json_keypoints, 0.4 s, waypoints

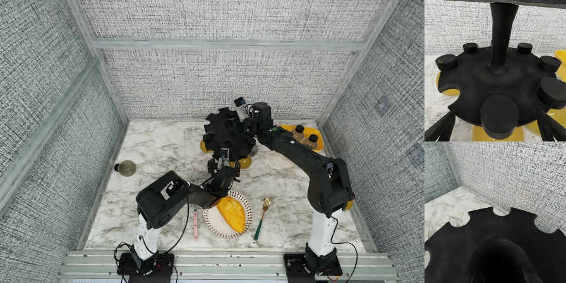R 519 -18 252, 70 60 -39, 65 -76 -1, 38. L 396 5 121, 96 -15 -23, -14 -99 6, 92. Camera -126 66 888, 63 0 -77, 0 -100 0
{"right": {"points": [435.9, -90.8, 298.2, 500.7, 3.6, 252.3, 538.3, -40.1, 251.5]}, "left": {"points": [280.3, 23.2, 149.1, 387.9, -50.1, 124.5, 403.3, 61.1, 117.6]}}

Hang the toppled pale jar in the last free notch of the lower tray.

{"right": {"points": [435.9, -90.8, 298.2, 502.7, 1.4, 252.2, 536.3, -37.8, 251.6]}, "left": {"points": [243.1, 57.0, 163.8, 354.1, -5.9, 127.5, 358.8, 107.3, 122.7]}}
